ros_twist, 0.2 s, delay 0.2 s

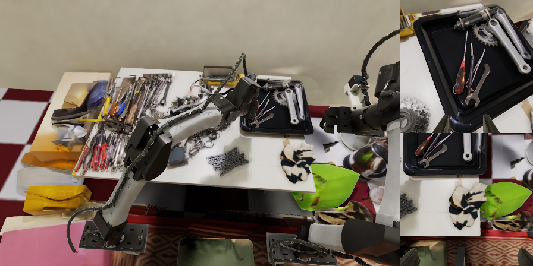R 275 -346 305, 45 1 -89, 0 -100 -1, 93. L 453 -131 160, 64 -42 -64, -42 -89 17, 32. Camera -122 21 842, 54 3 -84, 6 -100 1

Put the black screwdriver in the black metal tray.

right_twist: {linear: {x: 0.000, y: 0.000, z: 0.000}, angular: {x: 0.00, y: 0.00, z: 0.00}}
right_gripper: {position: 0.093}
left_twist: {linear: {x: 0.001, y: -0.001, z: 0.002}, angular: {x: 0.00, y: 0.00, z: 0.00}}
left_gripper: {position: 0.033}
